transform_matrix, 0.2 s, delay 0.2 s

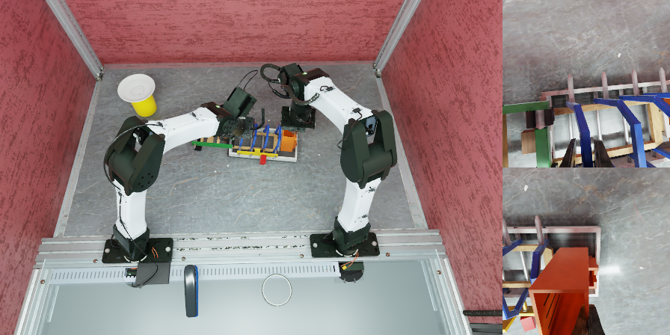R 346 -178 113, 9 -2 -100, -13 -99 1, 3. L 375 -11 85, 47 -23 -85, -21 -97 15, 15. Camera -195 -17 917, 46 -2 -89, -3 -100 0
right matrix: 0.987 -0.129 0.093 0.346 -0.128 -0.992 -0.022 -0.178 0.095 0.010 -0.995 0.113; gripper: 0.003
left matrix: 0.859 -0.215 0.465 0.375 -0.116 -0.966 -0.233 -0.011 0.499 0.146 -0.854 0.085; gripper: 0.015

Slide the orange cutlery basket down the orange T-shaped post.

right matrix: 0.986 -0.129 0.102 0.348 -0.129 -0.992 -0.014 -0.177 0.103 0.001 -0.995 0.102; gripper: 0.000
left matrix: 0.859 -0.216 0.464 0.375 -0.117 -0.966 -0.233 -0.011 0.498 0.145 -0.855 0.085
